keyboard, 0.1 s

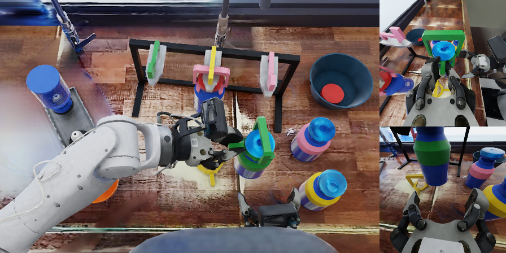R 171 802 178, -9 15 98, 100 0 9, 114. L 100 691 243, 94 31 12, 13 -1 -99, 10. Camera 893, 0 92 38, 100 0 0

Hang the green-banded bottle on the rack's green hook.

L> a11 r5 w3 q1 x10
